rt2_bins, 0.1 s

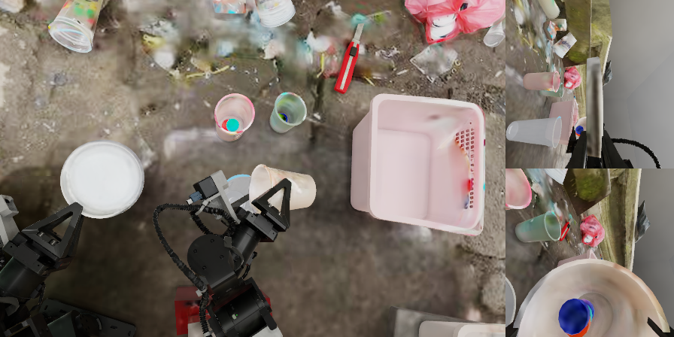R 379 -12 241, 95 -25 -20, 14 -26 96, 84. L 238 272 255, 96 -26 -1, 2 3 100, 13. Camera 279 99 856, 20 -11 -98, 32 -93 17

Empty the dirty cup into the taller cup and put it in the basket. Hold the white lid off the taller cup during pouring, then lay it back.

0 128 129 128 123 130 129 34 128 128 128 128 128 128 222
